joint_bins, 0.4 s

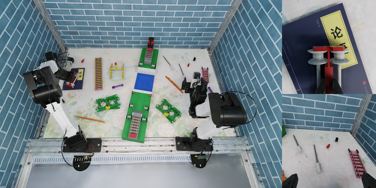R joints -1 89 11 69 8 -7, 367 -332 125, 97 -15 -17, -13 -98 13, 92. L joints 23 118 82 -37 13 37, 428 444 45, 36 -9 -93, -27 -96 -1, 12. Camera -171 13 890, 49 -3 -87, -1 -100 2

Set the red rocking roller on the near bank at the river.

118 103 110 128 83 117 95 130 118 139 102 133 126 0
